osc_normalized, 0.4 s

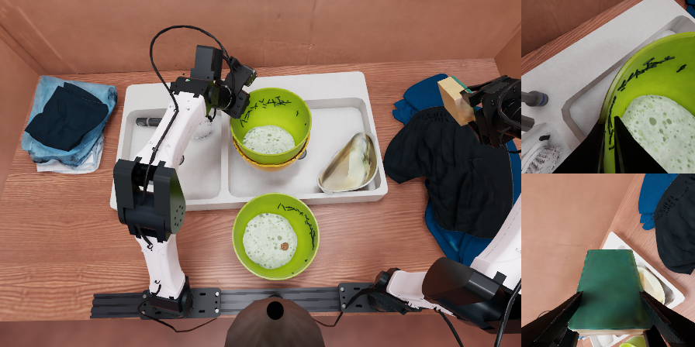R 339 -370 372, 73 16 -67, -54 -47 -70, 55. L 504 72 179, 42 -46 -78, -65 -75 9, 7. Camera 3 19 887, 38 2 -93, -3 -100 -4

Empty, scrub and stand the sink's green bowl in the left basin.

[0.000, 0.000, 0.000, 0.000, 0.000, 0.000, 0.69, 0.002, 0.003, 0.002, 0.001, 0.008, 0.002, 1.00]
